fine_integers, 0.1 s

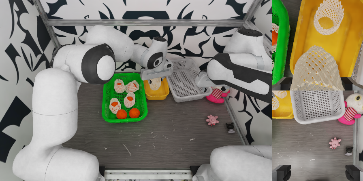R 325 -304 322, -2 -1 -100, 1 -100 1, 78. L 536 -71 148, -11 -2 -99, 26 -97 -1, 63. Camera -103 67 858, 62 -1 -79, -1 -100 1
32503,-30354,32238,31279,136,-244,7782,53603,-7109,14795,31003,4099,-1809,6290

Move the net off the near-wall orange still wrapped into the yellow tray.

32500,-30354,32233,31279,136,-246,7800,53893,-8213,11566,30967,3952,-1936,4564
